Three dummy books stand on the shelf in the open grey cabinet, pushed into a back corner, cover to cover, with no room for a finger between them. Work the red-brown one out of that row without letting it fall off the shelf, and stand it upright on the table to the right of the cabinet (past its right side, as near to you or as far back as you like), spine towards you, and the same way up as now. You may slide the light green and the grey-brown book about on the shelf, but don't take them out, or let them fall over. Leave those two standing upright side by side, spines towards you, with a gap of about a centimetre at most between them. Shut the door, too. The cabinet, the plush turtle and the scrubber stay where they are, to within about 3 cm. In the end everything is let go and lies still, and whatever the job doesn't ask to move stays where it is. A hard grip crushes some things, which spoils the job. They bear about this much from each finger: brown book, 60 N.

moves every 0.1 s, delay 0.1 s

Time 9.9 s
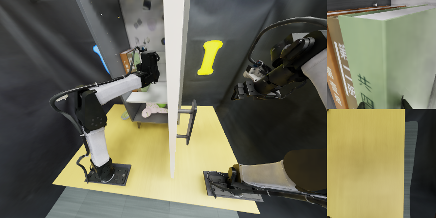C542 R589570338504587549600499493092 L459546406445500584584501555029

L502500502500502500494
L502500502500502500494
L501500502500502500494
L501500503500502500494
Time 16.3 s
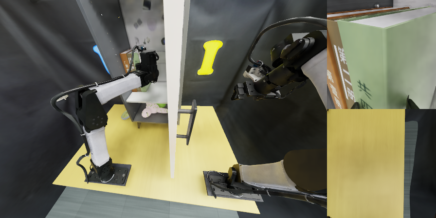C542 R589570338504587549600499493092 L458546407445500583583501555039

L502502503499503501494
L502502503499503501495
L502502504499503501495
L502502504499503500494
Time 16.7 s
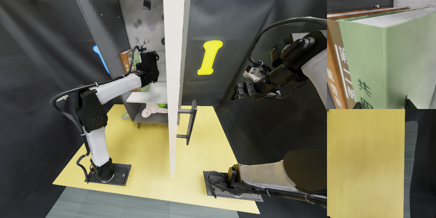C542 R589570338504587549600499493092 L458545407444500583583500556036

L502502504499503500495
L502501504499503501495
L501502505499503501507
L501502505499503501500
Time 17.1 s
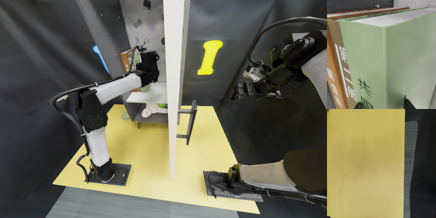C542 R589570338504587549600499493092 L458545407444500583583500556035

L502502505499503501500
L501502505499503501500
L501502505499503501500
L501502505499503501500
L501502505499503501500
L502502505499503501500
L501502505499503501500
L501502505499503501500
L504502504499503501500
L507502503499503501500
L509502503499503501500
L511502502
L513502502
L514502502499503501500
L517503501499503501500
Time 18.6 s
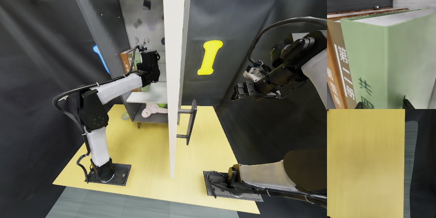C542 R589570338504587549600499493092 L459545407443500582582500557033

L518503501499504501500
L519502501499504501500
L521502502499505501500
L522502502499506501507
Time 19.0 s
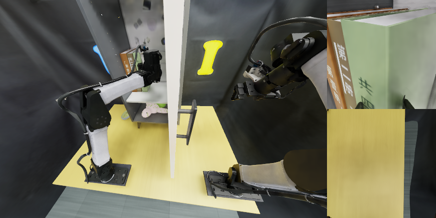C542 R589570338504587549600499493092 L461545406442499581581499558033

L522503503498506501500
L522503504498506501500
L523503504499506501507
L520504505500505500500
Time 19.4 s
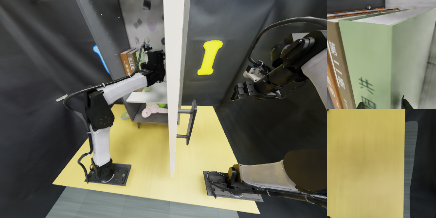C542 R589570338504587549600499493092 L467545405443500582582500557030

L518504506499505501500
L517504507499504501507
L516504507499504501500
L511504507499504501500
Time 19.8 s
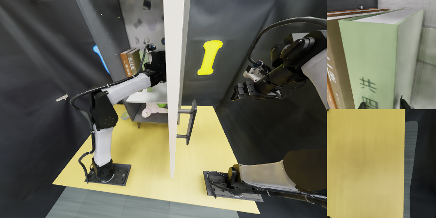C542 R589570338504587549600499493092 L472545405444499583583499556027

L508504508498503502507
L507504508498503502500
L506504508
L505504508499502501507
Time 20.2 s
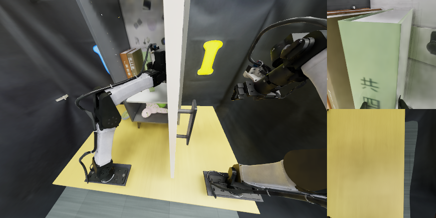C542 R589570338504587549600499493092 L475545405446499584584499554025

L505504508
L504504508
L499504508498500502507
L495503507
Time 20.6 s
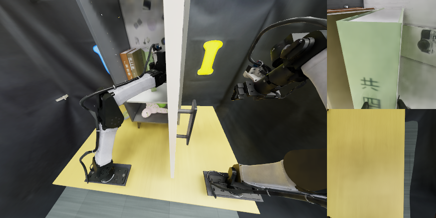C542 R589570338504587549600499493092 L479545406448499585585500552022

L493503507
L492503507499498501507
L492502507
L491502507
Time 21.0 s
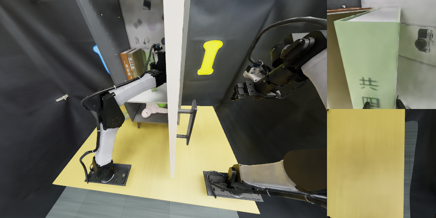C542 R589570338504587549600499493092 L480545406448499586586500552020

L490503506499498501507
L489502506
L489503506
L489503506499497501507
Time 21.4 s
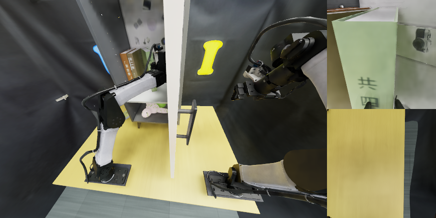C542 R589570338504587549600499493092 L480545406449500586586500551018

L489503506499497501500
L488502506499497501500
L488502505499497501507
L488502505499497501500
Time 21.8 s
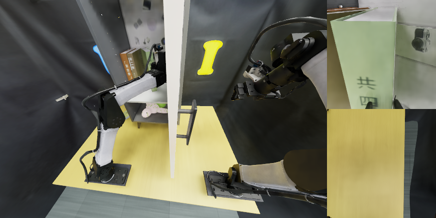C542 R589570338504587549600499493092 L480545406449500586586500551016

L487503505499497501500
L487502505499497501507
L487502505499497501500
L491502501499498501514
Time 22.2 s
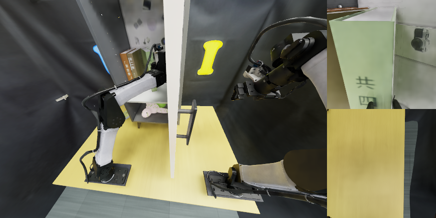C542 R589570338504587549600499493092 L480545406450500586586500550014

L494502498
L495502491498501501510
L497502483498503501500
L488498472497506499509
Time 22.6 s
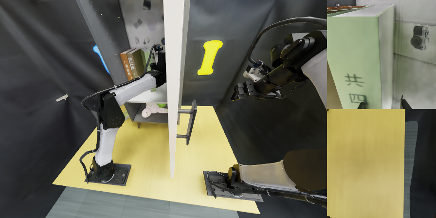C542 R589570338504587549600499493092 L481549407452501588587504548030

L478484460497507495508
L464468457500504491509
L455458460504501487506
L458465468504499488500
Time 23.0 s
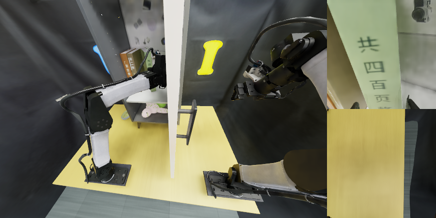C542 R589570338504587549600499493092 L475551400459509591591511540042

L457476478502496491500
L458483485501495493500
L462484487502494494500
L460481489503493494500
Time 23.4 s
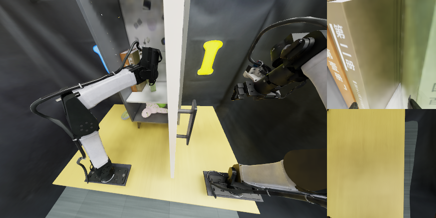C542 R589570338504587549600499493092 L462548398457514589590506542043

L461479489503493495500
L461478489503493495500
L473477487504495496500
L478474486506495496500
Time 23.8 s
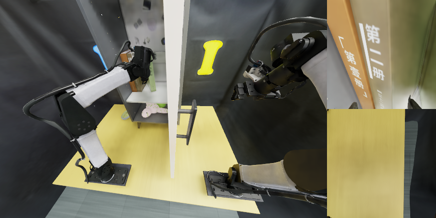C542 R589570338504587549600499493092 L451549400452519586588507547043

L479472485506495496500
L477471485506495496500
L478469484507495496500
L482467483508496496500
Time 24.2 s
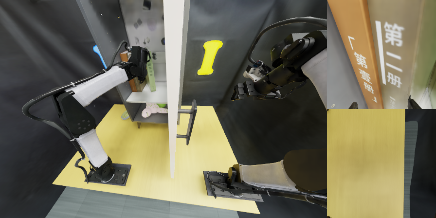C542 R589570338504587549600499493092 L446550402450521584587507550043

L484466482507496496500
L484467482507496497500
L484467484508495496500
L485469484508495497500
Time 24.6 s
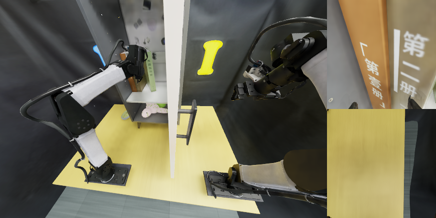C542 R589570338504587549600499493092 L442550402449522583586507551043

L488469483508496497500
L491471483507496497500
L493471482507497497500
L494470482508497497500
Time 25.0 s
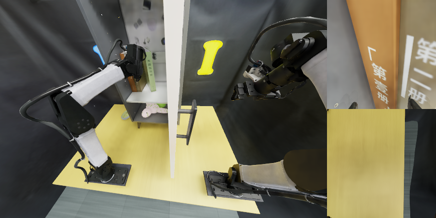C542 R589570338504587549600499493092 L441549402449522583586506551043

L494472483508497498500
L494472483508496498500
L494474484507496498500
L496481488505497499500
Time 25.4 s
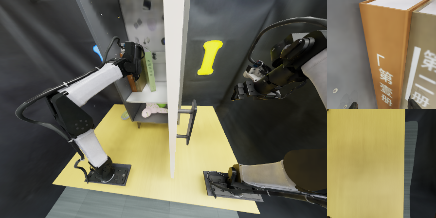C542 R589570338504587549600499493092 L439544400447520583585503553043

L499490493503498500500
L501499497
L502502500
L501503501
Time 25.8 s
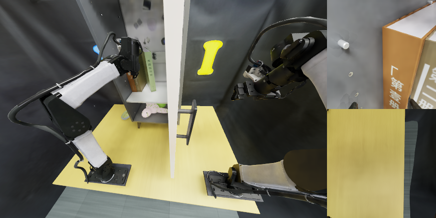C542 R589570338504587549600499493092 L438541398446517582583500555043

L502504502
L502504502
L502504502
L501504502
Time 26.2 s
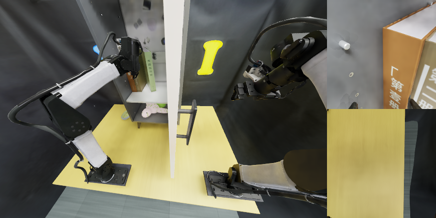C542 R589570338504587549600499493092 L438541398446517582583500555043

L501504501
L501504501
L501504501
L498507508499501500514
L495510515499501500514
L495510517498501501506
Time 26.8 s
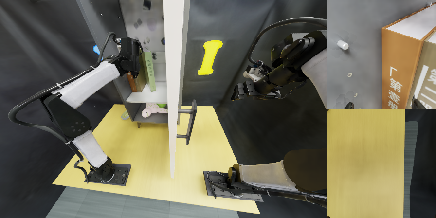C542 R589570338504587549600499493092 L439540398446516583584498555057

L492512518496501502500
L495513517496501502500
L496511516497501502500
L498508511498500501506
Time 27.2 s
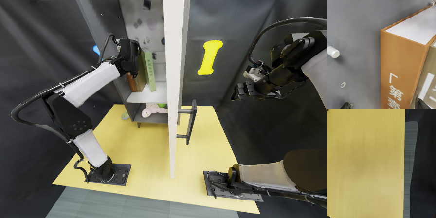C542 R589570338504587549600499493092 L437542402447517583584498554057

L498507507497500502506
L498507504497499502509
L497506503498498502507
L496506501498498502509
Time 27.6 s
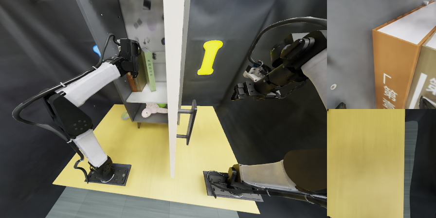C542 R589570338504587549600499493092 L438542402449517584585498552068

L496505500498497502506
L496505499498497502509
L495505498498497502507
L495504497498497502510
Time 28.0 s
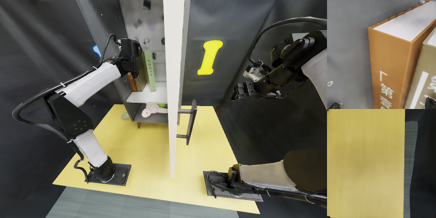C542 R589570338504587549600499493092 L439542401449517584585499552079

L495504497498497501507
L495504497498497501509
L495503497498497501506
L494502498499497501500
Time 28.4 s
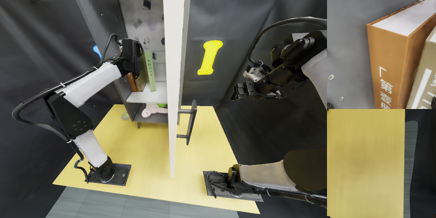C542 R589570338504587549600499493092 L440542400449517584585501552090

L493501499
L493501499
L493501499
L493501499
L493501499
L494501499
L494501499
L494501499
L494501499
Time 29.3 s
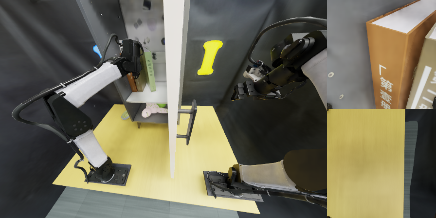C542 R589570338504587549600499493092 L440543400449518584585501552090

L494501499
L494501499
L495501499
L495501499
L495500499
L495500500
L495500500
L495500500
L495500500
L495500500
L500501501501505500483
L504502503503511501483
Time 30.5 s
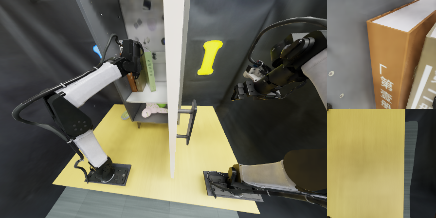C542 R589570338504587549600499493092 L440543400448518584585501553086

L511500505504519501474
L519496504503526502482
L526495505502530503473
L533495507503533504482
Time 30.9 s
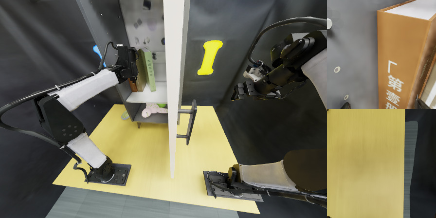C542 R589570338504587549600499493092 L437546401456513589589498545046

L539496508503535504474
L544497507503536504482
L545495506504537504477
L545493505505537503485
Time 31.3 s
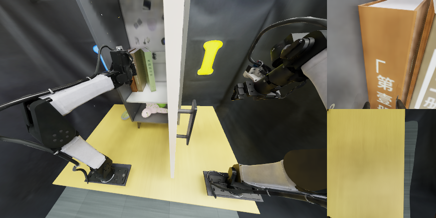C542 R589570338504587549600499493092 L439548403474511596596499526011

L542491506505531503490
L541489508504526503500
L538489508503521502500
L535490511503517502500
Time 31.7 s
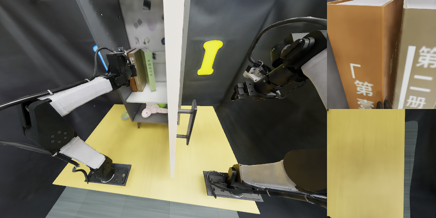C542 R589570338504587549600499493092 L443548405489509599599499511000

L536489510503515502500
L538488507504514501500
L539485503504513501500
L540483501505513501500
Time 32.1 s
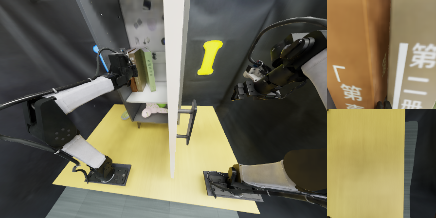C542 R589570338504587549600499493092 L444549408490510599599500510000

L539484501505513501500
L540485500504513501500
L541486501504513501500
L541486501504513501500
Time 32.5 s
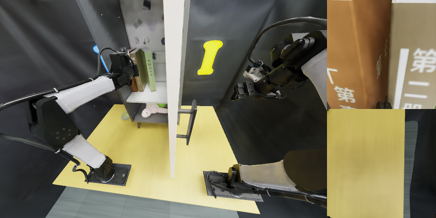C542 R589570338504587549600499493092 L446549408490510599599500510000

L538487500504513501500
L535487500504513501500
L533487501504513501500
L533487501504513501500
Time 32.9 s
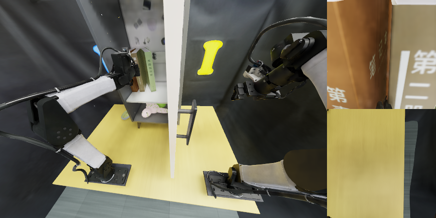C542 R589570338504587549600499493092 L447549408490510599600500510000

L533486501504513501500
L533486501504513501500
L529489500503512500500
L521492500502510500500
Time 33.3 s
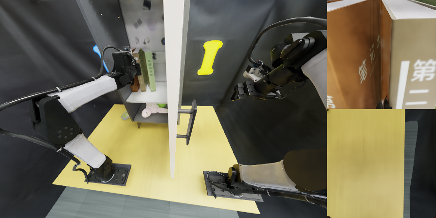C542 R589570338504587549600499493092 L451547408494508600600500506000

L513495500501507500500
L508498500501504500500
L505499500
L502501500
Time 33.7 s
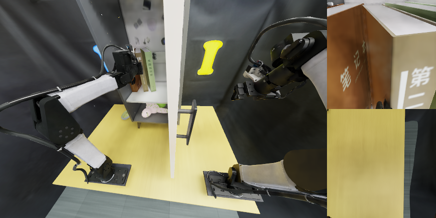C542 R589570338504587549600499493092 L455545408500506600600500500000

hold
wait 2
L495501489499497500514
L490501479499495500507
L483501476499490500505
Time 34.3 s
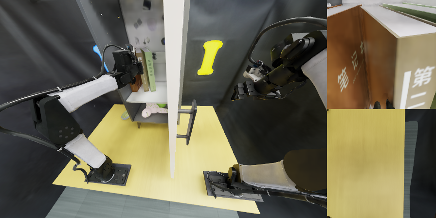C542 R589570338504587549600499493092 L456545407502506600600501498009

L475499476498484499500
L466499482497477499507
L462501488496472498506
L461496491498469497507
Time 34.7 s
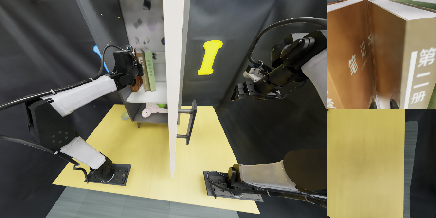C542 R589570338504587549600499493092 L453547402491510599600503509011

L462491494500468496505
L463497496499468496507
L463500497498468497505
L465499499500472497505
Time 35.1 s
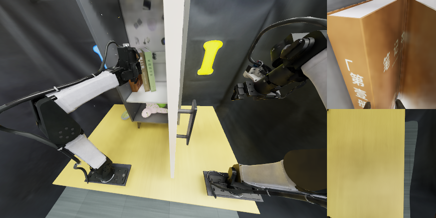C542 R589570338504587549600499493092 L445546402463515592593505537022

L467496500502477496500
L473496499503484497500
L476496501503488498500
L476497503502491499500
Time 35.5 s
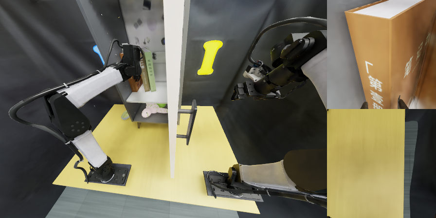C542 R589570338504587549600499493092 L441546403452515586588503548024

L478498505502492499500
L480498504501494499500
L482498505501495499500
L482499506501495499500
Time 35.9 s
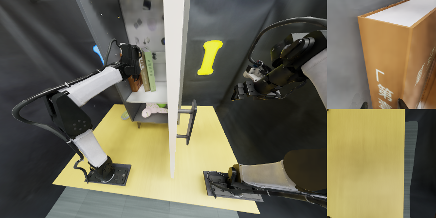C542 R589570338504587549600499493092 L438545405450515585586502551024

L483500507501496499500
L485501506500496499500
L485501506501496499500
L485501505501496499500
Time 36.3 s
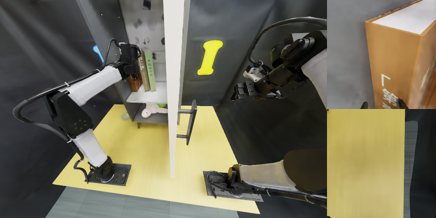C542 R589570338504587549600499493092 L437545405449515585586502551024

L485501505501496499500
L485501505501496499500
L485501505501496499500
L485501506501496499500
L485501505501496499500
L485501505501496499500
L485502506501496499500
L485501505501496499500
L485501505501496499500
L485501505501496499500
L485502506501496499500
L486502504501496499506
L487502503501496499506
L488501503501496499509
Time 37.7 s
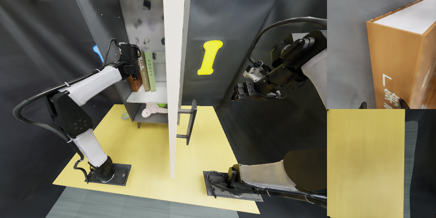C542 R589570338504587549600499493092 L436545405448515584585503552029

L490502502501497499507
L492502502501498498510
L494502502501499498507
L496502502501500498509
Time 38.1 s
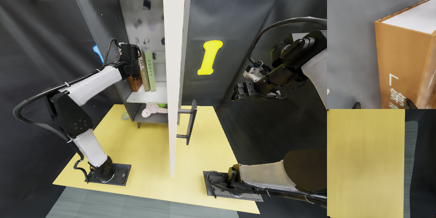C542 R589570338504587549600499493092 L436545404445514583584504555040

L496502502501500498507
L497502502501500498510
L497502502501501497508
L497502502501501497511
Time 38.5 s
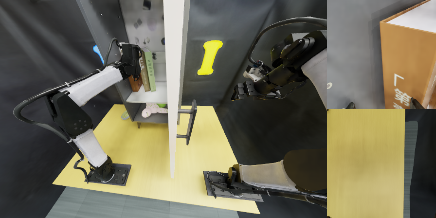C542 R589570338504587549600499493092 L437544403444514582583505556051

L497502502501502497508
L497502502501502496510
L497503502501502496507
L497503502502502496510
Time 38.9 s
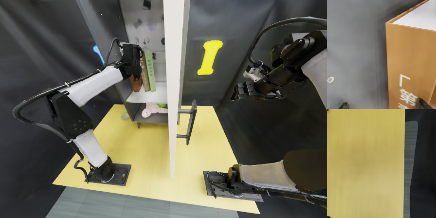C542 R589570338504587549600499493092 L438544402444514582583505556062

L497503502502501496508
L497503501502501496511
L497503501502501496507
L498503500502501496510
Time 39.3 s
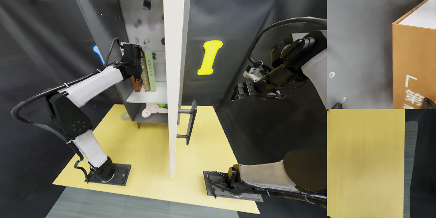C542 R589570338504587549600499493092 L439544401444513582583506555074

L498503499502501496507
L499504497502501496500
L499504495502501495500
L501503491501502496500
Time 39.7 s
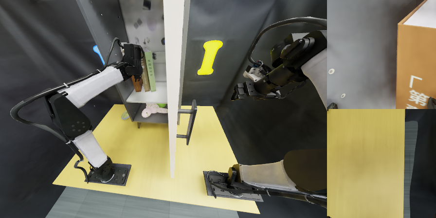C542 R589570338504587549600499493092 L439544401445513582583505555080

L503503487501503496500
L504502483501506497495
L503499481502506498495
L499495482503506498500
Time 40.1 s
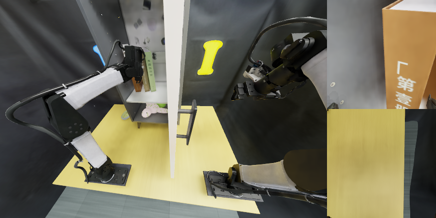C542 R589570338504587549600499493092 L443546399451515586587503550078

L498495486504510500500
L500497489504515502500
L501499492504520505500
L502500495504522506500
